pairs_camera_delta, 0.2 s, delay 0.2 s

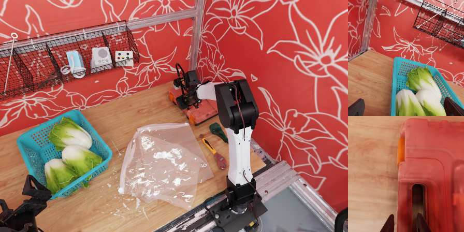R 43 -64 979, -28 16 95, 83 -45 32, 28. L -435 208 519, -59 -59 55, 75 -66 11, 94. Camera 742, 1 -67 -75

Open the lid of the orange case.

R: position x=-1 y=+9 z=+12 rotation rx=-1.4 ry=+0.5 rz=+0.2 grip=+1 | L: position x=+0 y=+0 z=+0
